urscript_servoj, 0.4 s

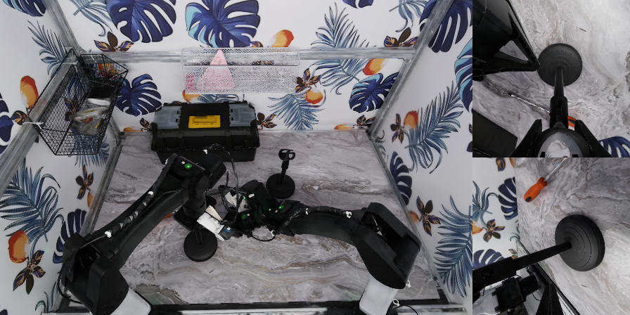R joints 49 103 61 -1 -32 59, 238 102 112, 1 82 -58, 7 -58 -81, 0. L joints -35 89 84 -83 -3 91, 230 156 181, 6 4 -100, -81 58 -3, 34. Camera -118 54 883, 64 -1 -77, -2 -100 0
servoj([0.8503, 1.7948, 1.0705, -0.0205, -0.5591, 1.0326]) # right
rq_move(255) # right
servoj([-0.6084, 1.5559, 1.4598, -1.4484, -0.0578, 1.5863]) # left
rq_move(160) # left

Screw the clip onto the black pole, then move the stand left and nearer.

servoj([0.7755, 1.5532, 0.9235, -0.0801, -0.4774, 1.0842]) # right
servoj([-0.6415, 1.6045, 1.6344, -1.5724, -0.0569, 1.5877]) # left
rq_move(255) # left
